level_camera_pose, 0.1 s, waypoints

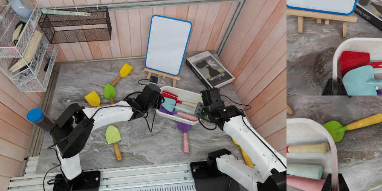R 270 724 379, 9 85 53, 94 11 -33, 7. L 49 720 467, 38 62 69, 92 -15 -36, 6. Camera 846, -2 84 55, 100 2 0
R567681345509585553594511467007 L512680367538562569592485464006

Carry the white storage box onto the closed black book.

R582679350509579561594513470000 L527675372536553577593487465000
